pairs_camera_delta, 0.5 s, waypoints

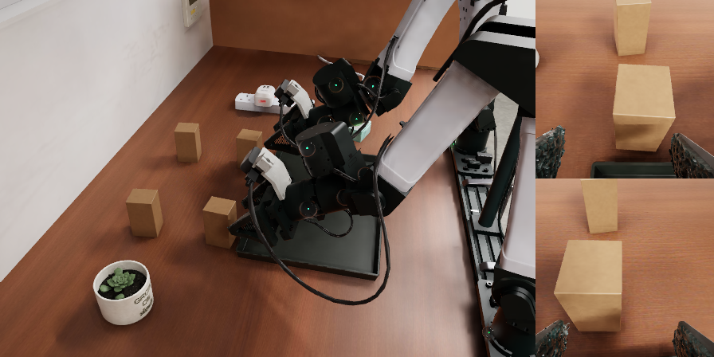R 16 -90 980, -84 23 50, 29 -58 76, 63. L -39 60 760, -85 25 46, 26 -56 79, 63. Camera 571, 0 -81 -58

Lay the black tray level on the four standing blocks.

R: position x=+117 y=-16 z=+21 rotation rx=-18.4 ry=+7.4 rz=-17.9 grip=-25 | L: position x=+89 y=+30 z=-33 rotation rx=+4.8 ry=+15.8 rz=-20.0 grip=-24
